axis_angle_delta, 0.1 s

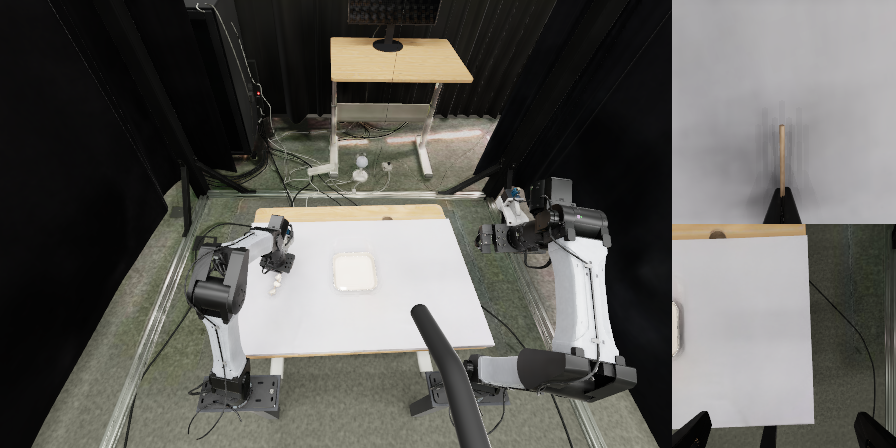R 279 -360 333, 45 -2 -89, -2 -100 0, 95. L 375 231 40, 15 -5 -99, -30 -95 0, 1. Camera -121 70 924, 62 -3 -79, -2 -100 2

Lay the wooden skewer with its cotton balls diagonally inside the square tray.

right position: 0.0 0.0 0.0
left position: 0.0 0.1 0.6; rotation: 0.32 -0.19 0.93 0.1; gripper: 0.0
